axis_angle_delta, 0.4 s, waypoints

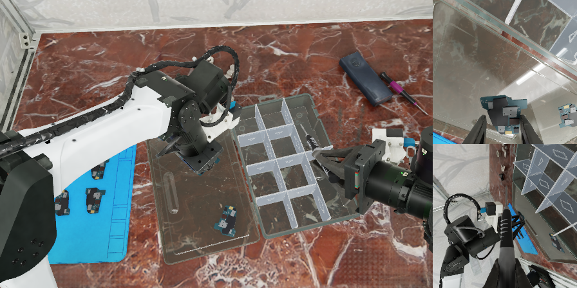R 246 -145 197, 56 71 -43, -44 -18 -88, 13. L 306 59 74, 6 -13 -99, -72 -69 5, 35. Camera 5 -9 726, 46 6 -89, 1 -100 -6

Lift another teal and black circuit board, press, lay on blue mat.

right position: -2.1 8.6 0.2; rotation: -0.09 0.24 0.97 17.4; gripper: 0.0
left position: -0.7 4.8 1.7; rotation: 0.07 0.11 0.99 55.7; gripper: 0.0
